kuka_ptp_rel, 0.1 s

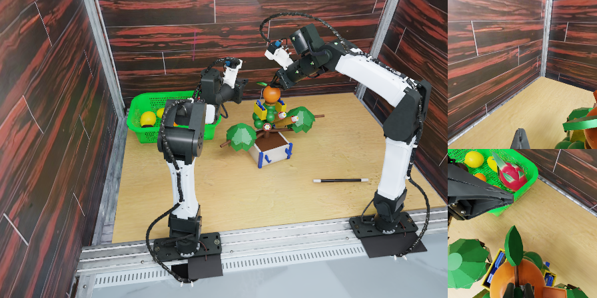R joints 35 103 113 -54 -4 -3, 389 -17 309, 54 47 -69, 65 -76 -1, 9. L joints -18 98 63 35 34 0, 454 65 286, 62 -78 -1, -78 -62 0, 0. Camera -462 256 835, 72 -9 -68, -12 -99 0

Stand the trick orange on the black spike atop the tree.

R: PTP_REL {A1 0.02, A2 -0.27, A3 -0.84, A4 0.62, A5 0.00, A6 0.00}
R: GRIP(0.0)
L: PTP_REL {A1 0.02, A2 0.03, A3 0.13, A4 -0.01, A5 0.02, A6 0.00}
